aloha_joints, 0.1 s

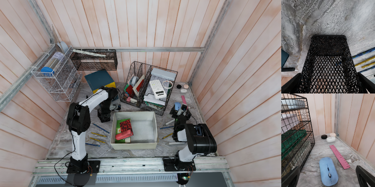R joints -2 90 11 73 19 4, 357 -371 122, 93 -35 -10, -35 -93 -5, 97. L joints -22 120 100 -82 -18 53, 347 224 78, -8 36 -93, -97 -23 0, 94. Camera -120 -55 886, 63 -1 -77, -2 -100 0
[-0.376, 2.102, 1.742, -1.426, -0.312, 0.917, 0.97, -0.030, 1.566, 0.195, 1.273, 0.327, 0.077, 1.00]

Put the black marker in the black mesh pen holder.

[-0.377, 2.087, 1.746, -1.431, -0.311, 0.919, 0.97, -0.030, 1.566, 0.195, 1.273, 0.327, 0.077, 1.00]
